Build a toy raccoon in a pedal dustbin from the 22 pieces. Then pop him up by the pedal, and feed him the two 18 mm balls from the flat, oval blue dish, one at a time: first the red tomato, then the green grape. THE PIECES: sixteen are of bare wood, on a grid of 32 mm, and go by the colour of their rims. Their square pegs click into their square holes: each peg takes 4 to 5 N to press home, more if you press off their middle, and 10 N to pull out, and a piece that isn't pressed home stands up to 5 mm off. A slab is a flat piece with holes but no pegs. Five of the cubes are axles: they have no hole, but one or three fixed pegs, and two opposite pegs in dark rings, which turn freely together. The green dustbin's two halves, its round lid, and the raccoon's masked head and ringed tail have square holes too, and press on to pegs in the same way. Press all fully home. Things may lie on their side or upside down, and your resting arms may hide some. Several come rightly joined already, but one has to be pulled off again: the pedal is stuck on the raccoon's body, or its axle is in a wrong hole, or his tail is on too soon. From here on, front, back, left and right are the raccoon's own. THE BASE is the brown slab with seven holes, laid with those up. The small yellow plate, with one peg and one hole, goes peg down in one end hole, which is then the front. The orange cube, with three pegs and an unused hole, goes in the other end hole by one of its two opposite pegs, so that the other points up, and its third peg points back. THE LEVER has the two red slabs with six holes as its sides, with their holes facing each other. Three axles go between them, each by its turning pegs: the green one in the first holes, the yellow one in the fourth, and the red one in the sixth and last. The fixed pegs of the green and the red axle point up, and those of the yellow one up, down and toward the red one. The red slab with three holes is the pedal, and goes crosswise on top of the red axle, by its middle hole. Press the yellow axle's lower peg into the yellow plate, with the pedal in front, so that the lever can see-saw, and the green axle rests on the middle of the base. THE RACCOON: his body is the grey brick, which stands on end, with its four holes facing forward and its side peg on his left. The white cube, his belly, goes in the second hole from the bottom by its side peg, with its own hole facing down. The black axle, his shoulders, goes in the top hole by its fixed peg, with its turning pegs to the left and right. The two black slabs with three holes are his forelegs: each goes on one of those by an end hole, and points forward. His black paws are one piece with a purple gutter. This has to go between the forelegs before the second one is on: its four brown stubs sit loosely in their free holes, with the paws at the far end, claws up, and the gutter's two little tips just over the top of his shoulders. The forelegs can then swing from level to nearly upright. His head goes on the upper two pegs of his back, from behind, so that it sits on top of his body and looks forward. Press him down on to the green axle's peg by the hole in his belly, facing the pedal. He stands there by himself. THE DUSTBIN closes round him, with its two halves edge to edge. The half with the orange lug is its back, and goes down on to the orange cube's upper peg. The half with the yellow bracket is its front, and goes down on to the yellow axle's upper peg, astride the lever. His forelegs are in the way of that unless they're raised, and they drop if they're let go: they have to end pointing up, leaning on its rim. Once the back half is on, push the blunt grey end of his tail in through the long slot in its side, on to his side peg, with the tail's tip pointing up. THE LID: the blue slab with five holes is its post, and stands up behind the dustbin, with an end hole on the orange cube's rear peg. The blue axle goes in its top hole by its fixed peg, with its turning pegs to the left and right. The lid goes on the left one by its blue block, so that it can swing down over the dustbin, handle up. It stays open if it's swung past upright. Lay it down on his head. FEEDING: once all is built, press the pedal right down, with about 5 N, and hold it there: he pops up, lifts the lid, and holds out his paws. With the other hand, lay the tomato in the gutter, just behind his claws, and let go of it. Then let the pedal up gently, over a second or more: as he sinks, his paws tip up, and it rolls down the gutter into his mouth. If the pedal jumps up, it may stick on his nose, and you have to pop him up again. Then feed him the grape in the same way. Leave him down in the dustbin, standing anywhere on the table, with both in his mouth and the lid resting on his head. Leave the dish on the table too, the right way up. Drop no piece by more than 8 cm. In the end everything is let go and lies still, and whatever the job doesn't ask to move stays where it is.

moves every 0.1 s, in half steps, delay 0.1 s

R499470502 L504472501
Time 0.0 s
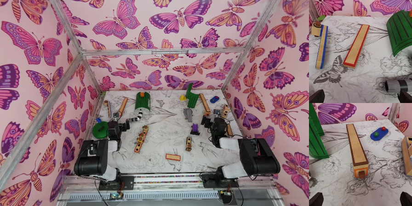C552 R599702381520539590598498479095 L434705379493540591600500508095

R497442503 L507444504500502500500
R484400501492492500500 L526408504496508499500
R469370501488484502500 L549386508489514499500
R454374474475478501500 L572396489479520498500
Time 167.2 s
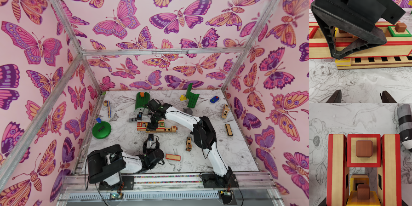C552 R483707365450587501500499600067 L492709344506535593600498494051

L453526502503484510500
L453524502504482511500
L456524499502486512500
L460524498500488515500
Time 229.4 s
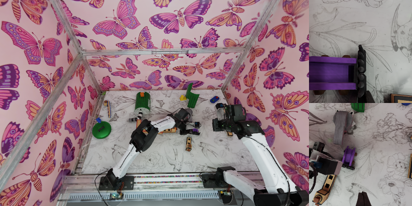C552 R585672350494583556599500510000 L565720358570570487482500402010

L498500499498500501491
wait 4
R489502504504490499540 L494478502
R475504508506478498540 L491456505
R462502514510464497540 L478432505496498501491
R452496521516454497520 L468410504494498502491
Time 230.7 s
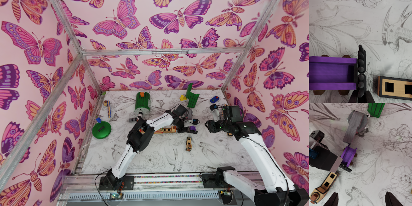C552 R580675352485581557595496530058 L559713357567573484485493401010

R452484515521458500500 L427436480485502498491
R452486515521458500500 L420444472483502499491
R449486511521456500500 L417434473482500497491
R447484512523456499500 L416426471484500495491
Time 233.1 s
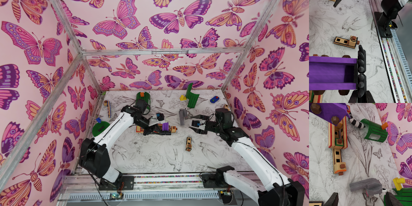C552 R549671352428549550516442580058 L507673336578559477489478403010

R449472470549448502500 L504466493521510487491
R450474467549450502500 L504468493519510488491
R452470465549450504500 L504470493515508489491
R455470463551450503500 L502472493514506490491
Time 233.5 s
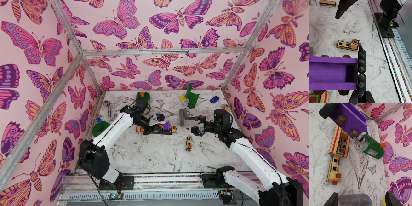C552 R544670349420542544501429570058 L507672336579558479486484402010

R457472463550452506500 L501472491510504491491
R459474460550454506500 L501474491508504491491
R461476460548456506500 L501476489508504493491
R461476462545458505500 L501478489506504494491
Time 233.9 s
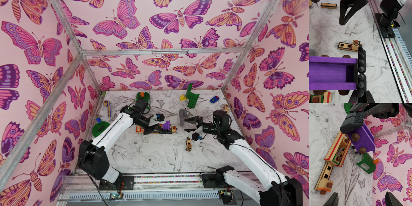C552 R540668346413533535489416553058 L508671336579558480485487402010

R464476465544462506500 L501478489506504494491
R464480465540464507500 L499478490506504494491
R465488469533468507500 L499478490506504494491
R466490471531472505500 L499478490506504494491
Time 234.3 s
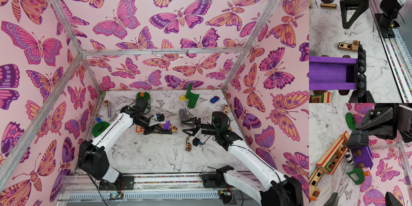C552 R535666342407526526483407532058 L508671336579558480484487402010

R475490478522478504500 L499478490506504494491
R476494482518482503500 L499478490506504494491
R474496485514484504500 L500480492505504494491
R473500485512484505500 L500486494503502495491
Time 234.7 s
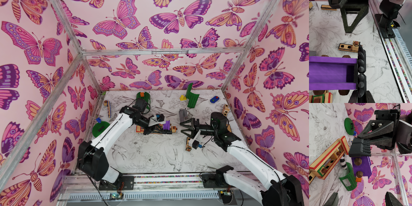C552 R533665340405523523482404521058 L508670336580557481484489402010

R473500485509484503500 L501492496
R473500487509486503500 L501492496
R476498489509488503500 L501494496
R482498489507490502500 L501494496
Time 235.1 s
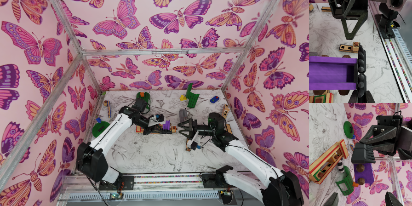C552 R530666339404521519482403516058 L507669336580557481483491402010

R488500493504492501500 L501496498
R490502495502494501500 L501496498
R490502495502494501500 L501496498
R492500494501494502500 L501496498
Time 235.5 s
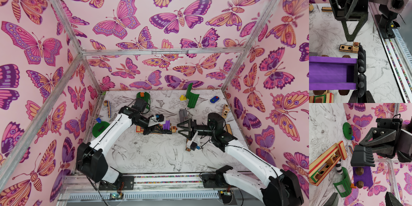C552 R528665338404520518482402513058 L507669336580557481483491402010

R491502492500494500500 L501496498
R491502492 L501496498
R491502492
R491504492
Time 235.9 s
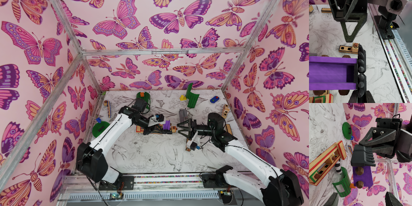C552 R528665338404519518483402512058 L508668335580556481483491402010

R491502492
R491502492500494500500
R491502492
R491502492500494500500
R491502492
R491502492
R492502494
R495502497
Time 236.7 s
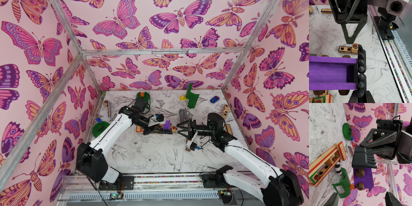C552 R528665338403520517482402512058 L508668335581556481483491402010

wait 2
R499496496
R499496496
R499496496
R499496498
R499496498
R499496498
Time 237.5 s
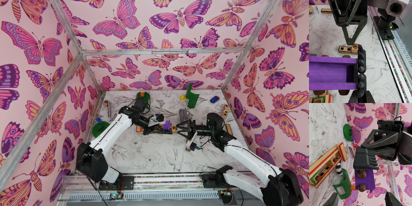C552 R527666338403520516482402512058 L508668335581556480483491402010

hold
hold
R484498501501498502500
R468500504501500504500
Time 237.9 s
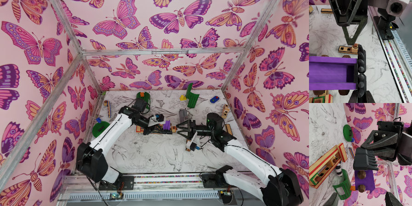C552 R527666337403520516482402512058 L508668335581556480483491402010

R457502505
R460502512499504504500
R472502517499508504500
R477502520499510502500
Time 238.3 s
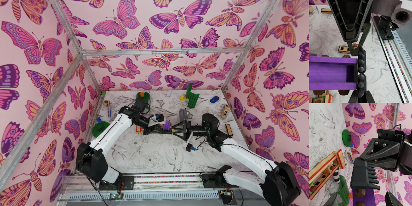C552 R521666336402518511483402511058 L508668335581556480483491402010

R482500518501510502500
R484502515500508500500
R486500515500508500500
R486500515498508501500
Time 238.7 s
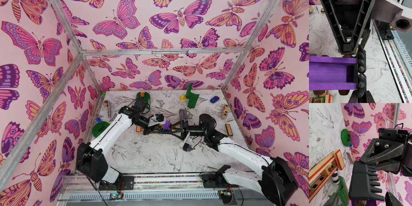C552 R518667337402518512483402511058 L508668335581556480483491402010

R484496515499508502500
R486494515501506502500
R490492516501506502500
R496490514501506502500
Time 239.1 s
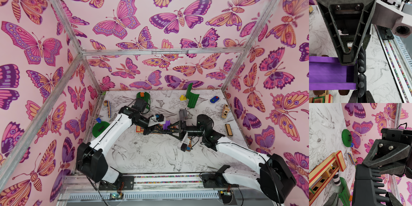C552 R516669337403519512483402512058 L508668335581556480483491402010

R498486513503506503500
R498486513503506503500
R498488513501506502500
R497490511501506502500
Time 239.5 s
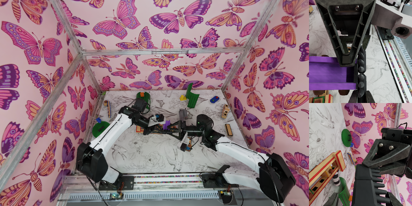C552 R515669337402518512483402512058 L508668335581556480483491402010

R497490511501506502500
R499490511501506502500
R499490511501506502500
R499490511501506502500
R499490511501506502500
R499490511501506502500
R499490511500506500500
R499492509
R498492507
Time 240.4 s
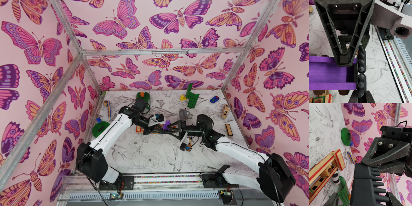C552 R515668338403518514484402512058 L508668335581556480483491402010

R497492505
R499492504
R499492504
R499494504
R499494504
R499494504
R499494504
R499494504
R499494502
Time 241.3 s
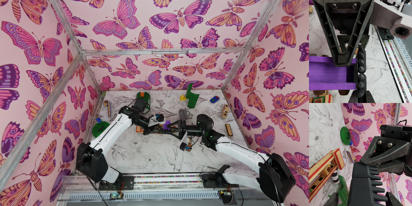C552 R515668338403518515484402512058 L508668335581556480483491402010

hold
hold
hold
hold
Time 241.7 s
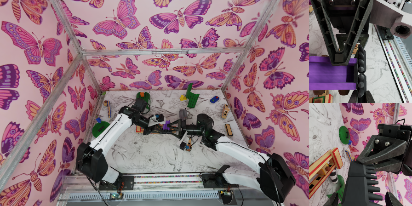C552 R515667339403517515484402511058 L508668335581556480483491402010

R500502500498500501460
R500502500500500500460
R500502500500500500460
R500500500500500500468
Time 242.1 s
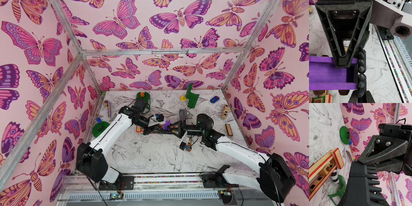C552 R515667339403518515484402512033 L508668335581556480483491402010

R500500500500500500468
R500500500500500500468
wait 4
L500500500500500500516
L500500500500500500516
L500500500500500500514
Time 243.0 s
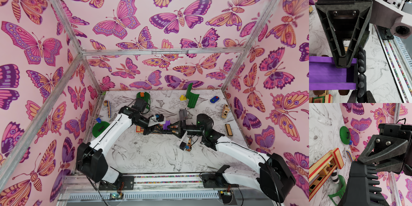C552 R515667339403518515484402513033 L508668335581556480483490402018

hold
hold
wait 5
R509498501492504500490
R520496504481508500490
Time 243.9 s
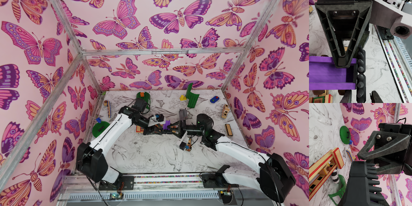C552 R515667339403518516484402513033 L508668335581556480483490402026

R531492505468512497490
R541484504460516498490
R547478502454518499490
R549484496448518499490
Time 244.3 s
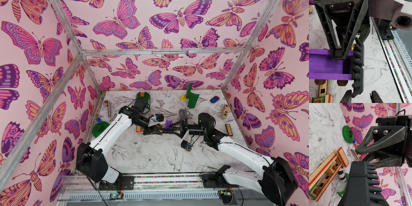C552 R518666339404521518484405527033 L508668335581556480483490402026

R547492490443518499490
R548496485441518499490
R549496481441518499490
R550496479441520499490
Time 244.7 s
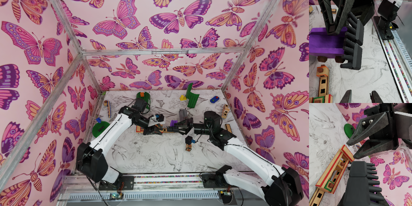C552 R525663339406526522488414550033 L508668335581556480483490402026

R549496475442520501490
R546496471440520502490
R541502471440520502490 L500500500501502502500
R538504474440522502490
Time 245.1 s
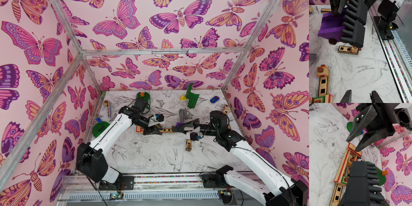C552 R532661337409532525495430571033 L508668335581556480483490402026

R532512482442524501490 L498500501
R528518489441524499490 L498506499
R523526499444526496490 L498508499
R519530507446528495490 L499508498
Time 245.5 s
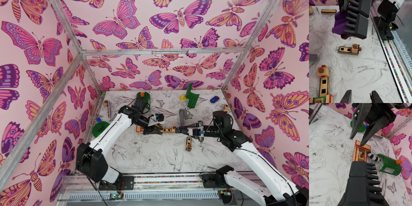C552 R536662334411539525503451587033 L508667335581556481483491402026

R517538514446530494490 L476494510499500502500
R516540518447532491490 L451480519
R515536521451532492490 L468506533500498506500
R514532519456532493490 L496546535499500509500
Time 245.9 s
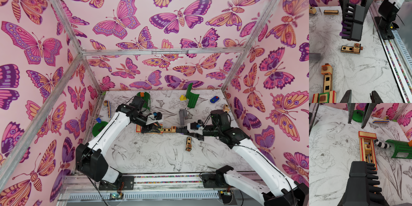C552 R537667336416548525514474596033 L504664338581556483484494401026

R515526514465528494490 L518572524495504510500
R514526512469526493490 L533586526499502511500
R512524513469524493490 L542592527501498510500
R512524513469524493490 L546594528503496510500
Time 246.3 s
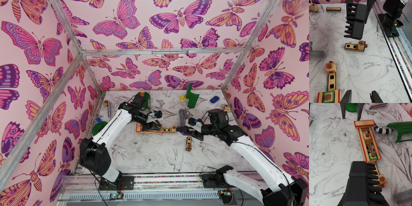C552 R539671338422556527526490596033 L506670341580557482483493402026

R512526511469524493490 L551596530503492510500
R514528510468526491490 L554598534505488509500
R511524509470524492490 L549588531504488507500
R513526509468526491490 L552586528506488505500
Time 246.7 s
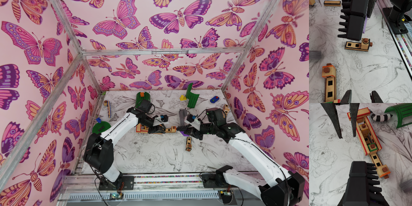C552 R540674340427563526537504593033 L514681343579559483483494402026

R515530508465530490490 L556586525507486504500
R512524507472524492490 L544572520506488505500
R514528506470526490490 L545572516505486503500
R517530507467530489490 L545570518506484500500
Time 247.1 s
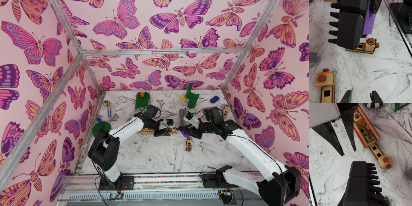C552 R542678342432569525547514587033 L521690343579560485485495401026

R519534509465536488490 L547576509504484499500
R521538506462538486490 L547574504504486499500
R523538506462540484490 L542562506503486497500
R525536505461542483490 L536552508505486496500
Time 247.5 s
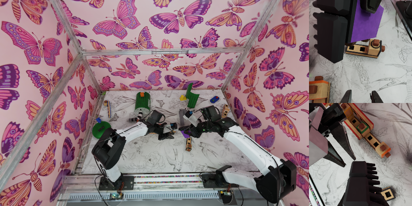C552 R544683344441577523562526574033 L529699342580558489489496401026

R525536505463542482490 L530544508505486496500
R528536502465542481490 L523542506504488499500
R529538499466544479490 L513534509502490501500
R531538499466544479490 L507530510502490501500
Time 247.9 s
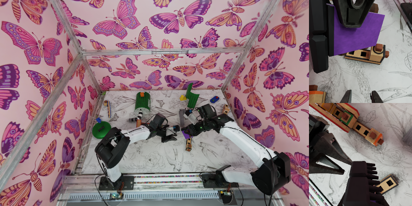C552 R547688345452586519578531555033 L533702341583556492492498400026

R531536499468546478490 L500528508501492504500
R533534498468546478490 L498530507501494504500
R535534498470546476490 L497532503500494506500
R534532496471546473490 L497532503500494506500
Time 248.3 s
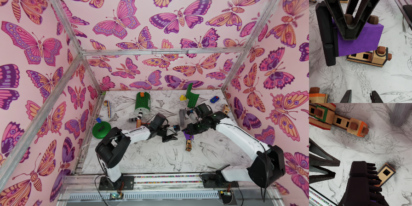C552 R550693346464592515590530532033 L534702342583555494494499400026

R536532495473546473490 L497532503500494506500
R538530493475546472490 L497532503500494506500
R539528492477544473490 L496532501500496506500
R537528491479540473490 L496532501500496506500
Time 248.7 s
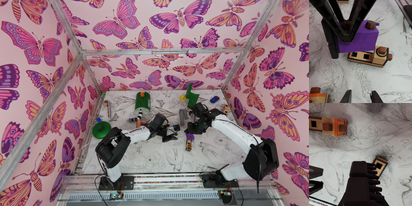C552 R553696346475596510597523511033 L534702342583555495494499400026

R534526489482536474490 L496532501500496506500
R533526490484534476490 L496532501500496506500
R533526490487530477490 L496532501500496506500
R531526491487528477490 L496532501500496506500
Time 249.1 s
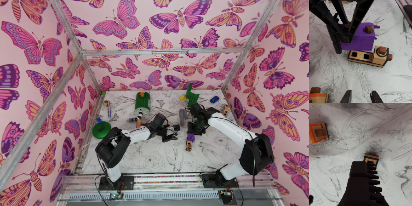C552 R556700346487599505599513490033 L534702342583555495494499400026

R527528492490522480490 L496530501500496506500
R525526492491516484490 L498520501
R522524491493512485490 L501506502
R520522490494508487490
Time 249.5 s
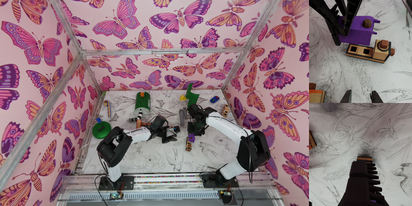C552 R558703347494600503598507479033 L533706342582557495495499400026

R520526490492506488490
R519532486492504488490
R519534486492504488490
R519528486493504490490
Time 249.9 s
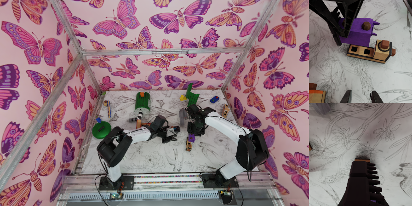C552 R559705347496600502597504476033 L533706342582557496496499400026

R519522486493502492490
R517520487493500492490
R518518484493500492490
R518518484493500492490
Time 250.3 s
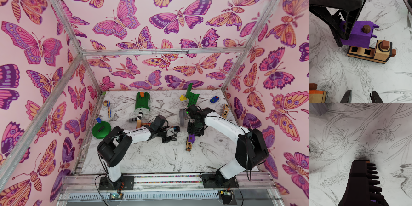C552 R559706347496600502597504475033 L534706342582557496496499400026

R518518484493500492490
R518518484493500492490
R518518484493500492490
R518518484493500492490
R515514487493500492490
R510508493496500495490
R507504496
